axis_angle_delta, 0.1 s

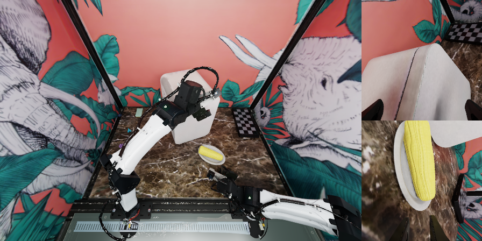R 191 -182 65, 88 5 -48, 46 -34 82, 22. L 390 -45 400, 75 -52 -42, -66 -47 -58, 96. Camera -50 62 790, 64 -1 -77, 0 -100 1

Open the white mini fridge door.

right position: 0.4 0.3 -1.2; rotation: -0.91 -0.07 0.41 7.0; gripper: 2.1
left position: 0.2 0.8 -1.0; rotation: 0.89 -0.21 -0.41 12.0
